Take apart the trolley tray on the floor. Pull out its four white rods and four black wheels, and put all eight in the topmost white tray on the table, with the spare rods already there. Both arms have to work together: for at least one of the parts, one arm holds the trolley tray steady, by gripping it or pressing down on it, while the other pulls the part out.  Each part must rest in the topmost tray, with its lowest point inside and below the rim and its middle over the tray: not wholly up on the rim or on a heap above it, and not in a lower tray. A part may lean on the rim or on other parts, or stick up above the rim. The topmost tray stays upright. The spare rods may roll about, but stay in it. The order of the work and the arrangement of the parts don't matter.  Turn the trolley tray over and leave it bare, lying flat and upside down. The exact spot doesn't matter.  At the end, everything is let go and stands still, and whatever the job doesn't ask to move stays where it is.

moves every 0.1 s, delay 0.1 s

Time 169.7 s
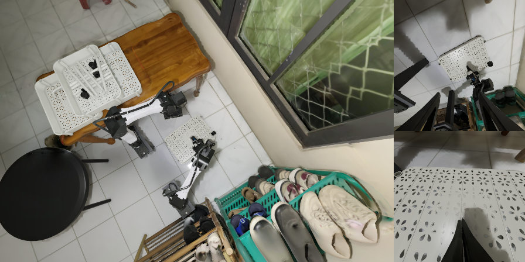C579 R488834295443557559573504568000 L466750321505600497598496520064

R499541474485504492500 L535517486491494499500
R499541474485504492500 L535516487491494498500
R499540474485504492500 L539516490492494497500
R499541474485504492500 L545522489492493497500
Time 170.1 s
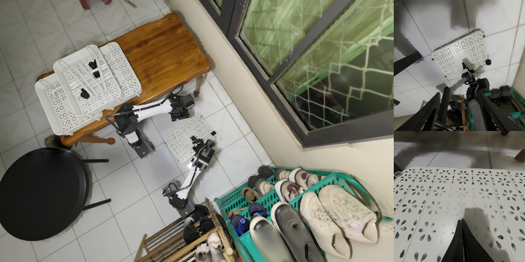C579 R488834295443557559573504568000 L476757319506599491597496525064

R499541474485504492500 L534519488492495499500
R499541474485504492500 L534519488493494499505
R499540474485504492500 L539519491493494497505
R499540474485504492500 L544524491493493497500
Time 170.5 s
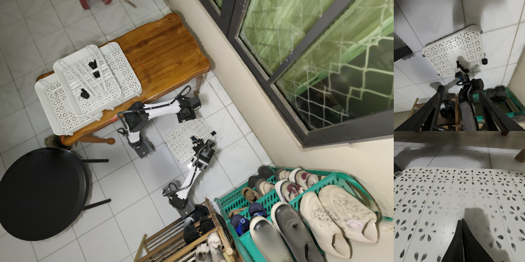C579 R488834295443557559573504568000 L486764318508599487595496530068

R499541474485504492500 L533520489493494499500
R499540474485504492500 L532521488493494499500
R499540474485504492500 L536523490494494497500
R499541474485504492500 L542528490493494496500
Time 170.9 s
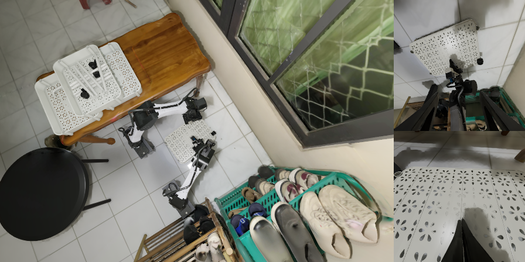C579 R488834295443557559573504568000 L495771317511598484593495535068

R499541474485504492500 L530524488493495499500
R499541474485504492500 L529525487493495499500
R499541474485504492500 L534526488493494497500
R499541474485504492500 L539531488493494496500
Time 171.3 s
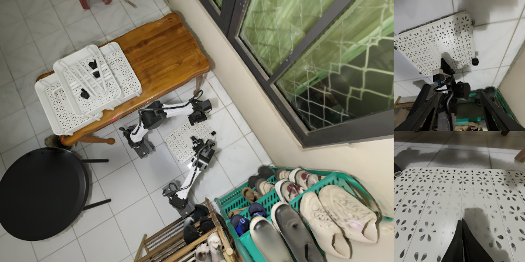C579 R488834295443557559573504568000 L504779317515597482592494540068

R499541474485504492500 L528526486493495499500
R499541474485504492500 L526528486493495499500
R499541474485504492500 L530529487493495497500
R499540474485504492500 L534535486493495497500
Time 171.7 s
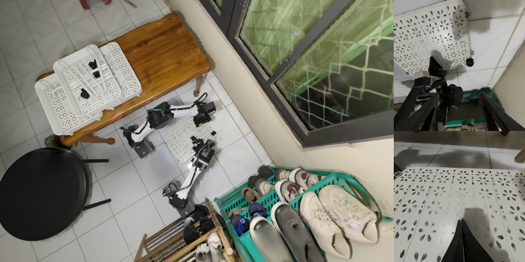C579 R488834295443557559573504568000 L513787317519596480589492544068

R499541474485504492500 L524530484493496499500
R499541474485504492500 L523532483493496499500
R499541474485504492500 L526532484493495498500
R499540474485504492500 L529538485493495497500
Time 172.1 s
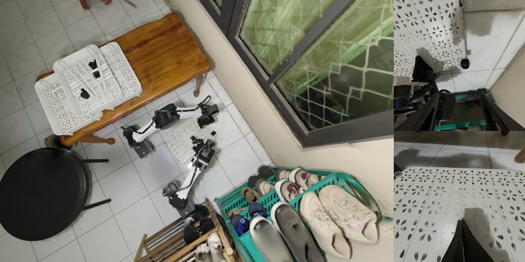C579 R488834295443557559573504568000 L520797316523595478587490548068

R499541474485504492500 L520533483493496499500
R499541474485504492500 L517535481493496500500
R499540474485504492500 L519536482493496498500
R499540474485504492500 L522542481493496497500
